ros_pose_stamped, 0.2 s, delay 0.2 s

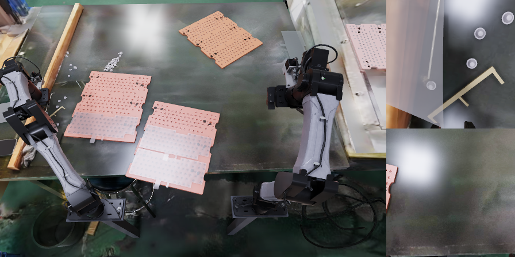R 273 -358 307, 47 -1 -88, -1 -100 0, 92. L 445 598 71, 16 10 -98, 20 -98 -6, 21. Camera -194 -45 932, 51 -2 -86, -2 -100 1
right_pose: {position: {x: 0.2733, y: -0.3575, z: 0.3067}, orientation: {x: 0.971, y: -0.006, z: 0.240, w: 0.003}}
right_gripper: {position: 0.0920}
left_pose: {position: {x: 0.4446, y: 0.5977, z: 0.0705}, orientation: {x: -0.991, y: -0.098, z: -0.084, w: 0.040}}
left_gripper: {position: 0.0208}

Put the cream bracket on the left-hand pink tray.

left_pose: {position: {x: 0.4343, y: 0.5992, z: 0.0502}, orientation: {x: -0.993, y: -0.098, z: -0.051, w: 0.028}}
left_gripper: {position: 0.0197}
